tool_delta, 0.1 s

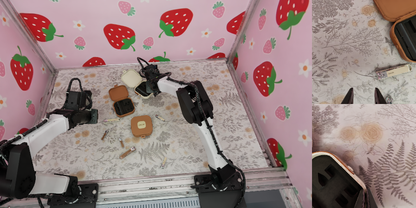R -20 822 671, -3 81 59, 100 0 6, 5. L -323 759 444, 2 85 52, 100 0 -4, 29. Camera 849, -2 83 56, 100 2 0

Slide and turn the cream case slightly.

R486504491491497513495 L500500500500500500501
